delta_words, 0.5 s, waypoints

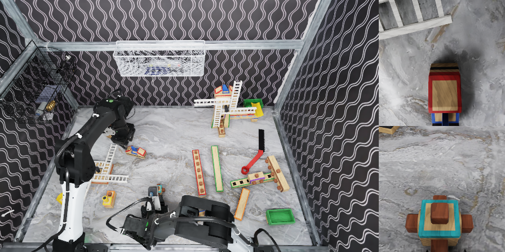R -141 886 312, 0 48 88, 100 -1 1, 28. L -297 825 548, 1 100 0, 27 0 96, 45. Camera 914, -1 79 62, 100 1 0

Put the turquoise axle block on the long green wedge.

R left 2 down 11 away 4 tipnear 2 ccw 1 close 1 L tipaway 0 open 1
